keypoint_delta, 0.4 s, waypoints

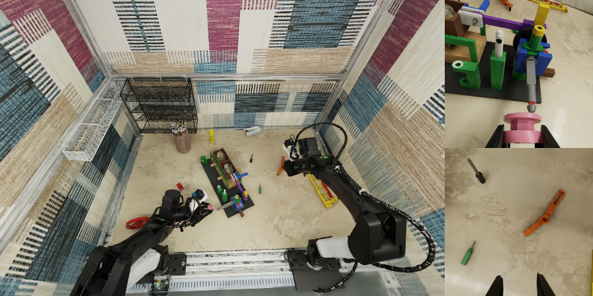R 296 723 469, -15 85 51, 95 -2 31, 31. L -66 803 305, 83 44 33, 45 -19 -87, 33. Camera 889, 0 78 63, 100 0 0

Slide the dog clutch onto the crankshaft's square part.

R509486488513519470522517470 L505518490485510524515498467
